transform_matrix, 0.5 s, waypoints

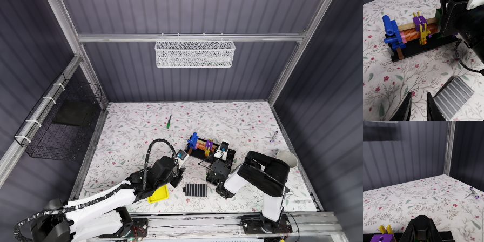R 319 -153 140, 90 -43 0, -43 -90 -3, 20. L 207 56 134, 55 -56 -61, -72 -70 -1, 21. Camera -123 62 872, 63 -1 -78, -2 -100 0
right matrix: -0.011 -0.427 0.904 0.319 -0.030 -0.904 -0.427 -0.153 0.999 -0.032 -0.003 0.140; gripper: 0.020
left matrix: 0.424 -0.716 0.554 0.207 -0.443 -0.698 -0.563 0.056 0.790 -0.006 -0.613 0.134; gripper: 0.021

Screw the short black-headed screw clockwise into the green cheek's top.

right matrix: 0.011 -0.425 0.905 0.318 -0.006 -0.905 -0.425 -0.154 1.000 -0.001 -0.012 0.127; gripper: 0.000
left matrix: 0.425 -0.715 0.556 0.207 -0.441 -0.699 -0.562 0.055 0.790 -0.006 -0.613 0.134
